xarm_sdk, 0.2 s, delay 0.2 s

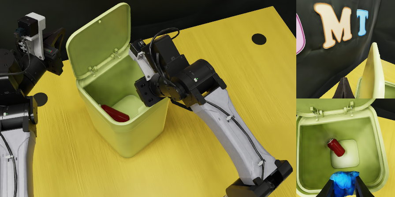R 342 -105 328, 54 21 -81, 31 -95 -4, 32. L 475 62 449, 71 -70 -1, -70 -71 1, 0. Camera -80 32 1054, 46 -16 -87, -32 -95 0
right.set_servo_cartesian([341.9, -105.2, 327.9, -177.0, -35.3, 16.2])
right.set_gripper_position(297)
left.set_servo_cartesian([475.5, 61.7, 449.4, 142.1, -89.1, -6.9])
left.set_gripper_position(0)

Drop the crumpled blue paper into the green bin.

right.set_servo_cartesian([376.9, -79.5, 339.7, -179.3, -42.4, 20.4])
right.set_gripper_position(270)
